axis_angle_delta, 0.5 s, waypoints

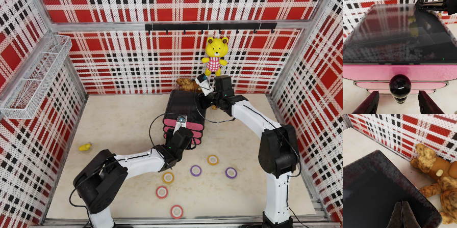R 557 -76 196, 67 50 -55, 61 -80 1, 0. L 387 12 149, 87 -18 -46, -21 -98 -2, 53. Camera -124 61 896, 63 -1 -77, -1 -100 0

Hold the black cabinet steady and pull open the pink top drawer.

right position: -0.5 -0.1 -1.5; rotation: -0.32 0.95 0.00 3.1
left position: 1.4 -0.7 0.4; rotation: -0.61 -0.70 -0.37 1.7; gripper: 5.2
